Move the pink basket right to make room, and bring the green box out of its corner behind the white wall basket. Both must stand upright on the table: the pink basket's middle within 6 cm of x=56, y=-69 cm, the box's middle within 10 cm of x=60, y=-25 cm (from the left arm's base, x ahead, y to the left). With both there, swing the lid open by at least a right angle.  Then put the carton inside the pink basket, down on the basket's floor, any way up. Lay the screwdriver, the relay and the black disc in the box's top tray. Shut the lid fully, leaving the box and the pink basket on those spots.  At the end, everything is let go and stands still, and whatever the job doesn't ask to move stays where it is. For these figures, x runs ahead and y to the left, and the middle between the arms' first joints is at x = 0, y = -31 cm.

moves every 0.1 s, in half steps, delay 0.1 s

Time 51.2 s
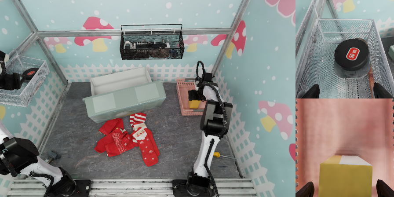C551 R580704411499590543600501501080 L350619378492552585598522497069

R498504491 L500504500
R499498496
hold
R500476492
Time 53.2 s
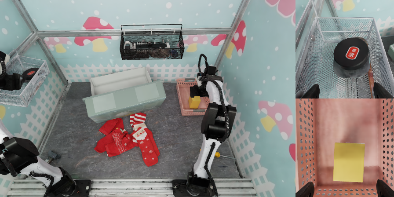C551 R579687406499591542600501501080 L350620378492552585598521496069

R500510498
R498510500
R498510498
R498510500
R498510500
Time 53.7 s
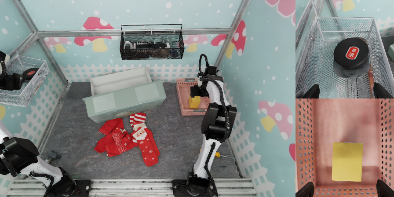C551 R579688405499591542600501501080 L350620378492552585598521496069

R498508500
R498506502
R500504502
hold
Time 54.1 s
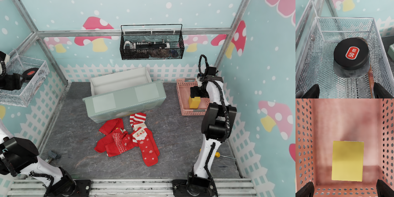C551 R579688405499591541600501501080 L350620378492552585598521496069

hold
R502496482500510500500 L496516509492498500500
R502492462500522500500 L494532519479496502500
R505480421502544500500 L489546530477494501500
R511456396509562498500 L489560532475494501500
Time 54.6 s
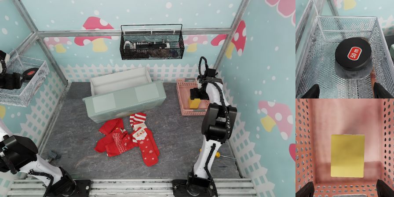C551 R579691399501593538600501494080 L349621381491556582598521497069

R517440375513578495500 L490560528484496500500
R520436369516590493500 L488548528493496503500
R517454367514596493500 L489536530500498498500
R511476363511600494500 L490530535503498495500
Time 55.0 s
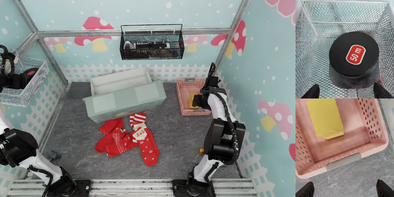C551 R580682374521590539588499453080 L347631386492562578598518496069

R504504360508602493496 L492518535505498487507
R499520354506604493500 L496520536503500476507
R493538355504604491492 L500518539503500478505
R490550357505606489494 L500516537500500484500
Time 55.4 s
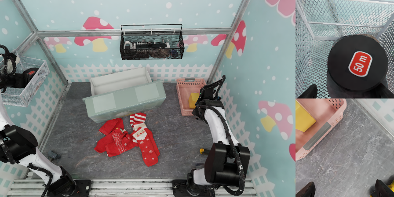C551 R577684356536588529563500422075 L348633391497561579599510496075

R491554363505602487493 L499514534498498491500
R492552369503600484495 L497512534
R496538387504588482494 L493514531
R499528400504576482500 L492514529
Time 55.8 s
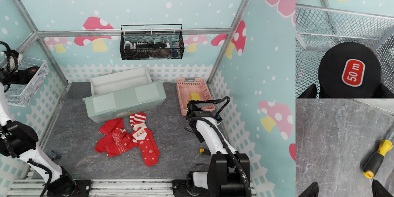C551 R572694339548587512525499403067 L349633396500560580600506495076

R505518419503560484500 L491512521
R507512432501546486500 L492512510
R510502453499530487500 L490512508
R510496465497518487500 L488510508
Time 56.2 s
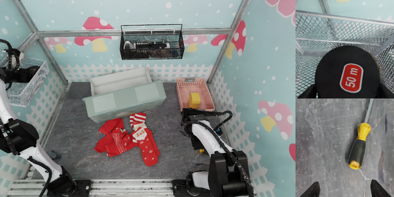C551 R571698332551586503501502400065 L349634398501561579600506495076

R512494474494510489500 L488510508
R512494474492506490500 L486512507
R512494474490504490500 L487510505500496502486
R512494474490504490500 L489510506500496502486
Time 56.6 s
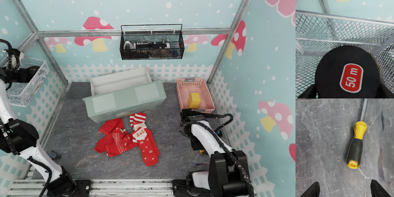C551 R571698331552585502497504400065 L349634398500561579600506495076

R511494478490502492500 L490510506500498502488
R508496483493500494500 L492510507500498502488
R504498491495500497500 L490510506500498502488
R501500496 L492508507
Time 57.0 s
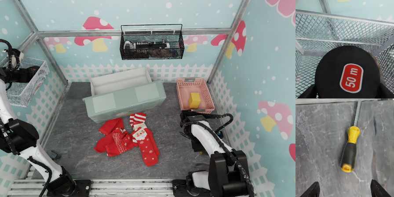C551 R573697329555583498496500400065 L349634398500561579600506496075

L490508506
L490508506
L490508506
L493500505504498511490
L495490503508500520490
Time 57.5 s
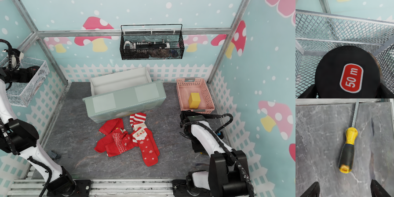C551 R573697328556583497496500400065 L349634398500561579600506496075

L496474499512500527490
L497460493514500532490
L505442489517502526490
L510424484522504521490
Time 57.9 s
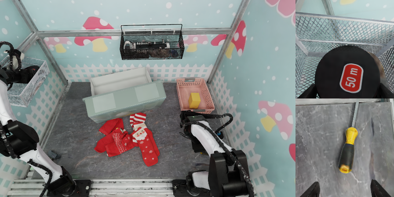C551 R573697328556583497496499400065 L347633398493558581599514498075

L514410481525508516490
L522396476530510515490
L527398479528510512490
L529400480528510512490
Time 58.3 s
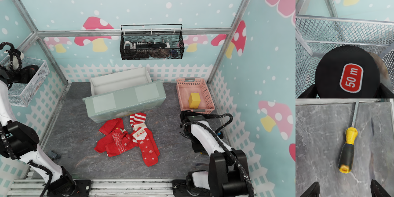C551 R573697328556583497496499400065 L347632398491556582599516499075

L531406478526512512490
L531412478524512511490
L529416478523512509490
L531418478521512509490
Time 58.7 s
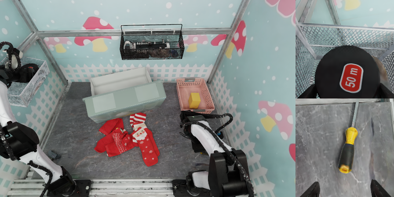C551 R573697328556583497496499400065 L347629398491553584598518499075

L529424480519510508490
L522442482515508507490
L512464490509504506490
L505486497
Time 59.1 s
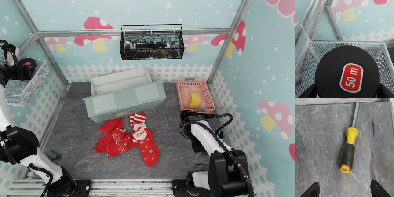C551 R573697329556583498496500400065 L351619395493546589598522497075

L497504503
L495512505
L495516505
L495518505
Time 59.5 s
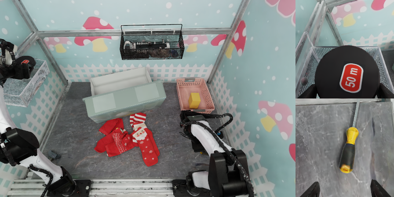C551 R573697329556583498496500400065 L351618395493544589597523497075

L495516505
L495516503
L495516503
L498512502
L498508500
L498506500
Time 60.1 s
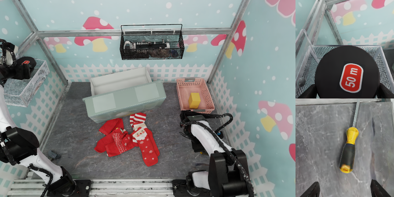C551 R573697329556583498496500400065 L350619396493545589598522497075

L500504500
L500504500
hold
hold
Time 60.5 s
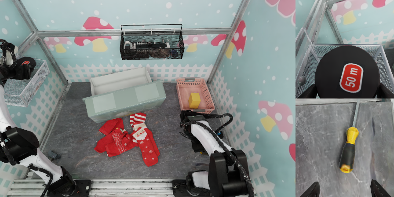C551 R573697329555583498496500400065 L350619395492546589598522497075

hold
R504518499499506494500 L505482485506502493490
R511536498499514487500 L509460467510502490490
R517560496498522479500 L545440453516516481490
R529576490498528473500 L581420438524528476490
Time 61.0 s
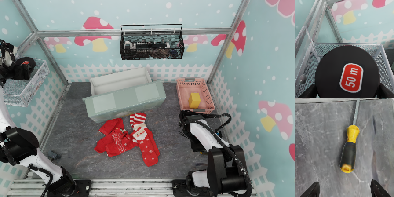C551 R573702329557582493492497400065 L349619394494546589598518497075

R535570489502524474500 L646424452522550476490
R538558494507518479500 L691442468517566477490
R540544496510512484500 L707490500508576481490
R542538495509508488500 L707536525498580483490
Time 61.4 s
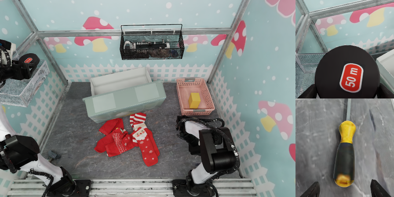C551 R576713328562577486483497402065 L371610390520537591596511474075

R541536492505504489500 L677576545492574492490
R537534490502502490500 L651592558492568498490
R528522492500498492500 L632610570491564502490
R520510492498498491500 L625618576493564503490
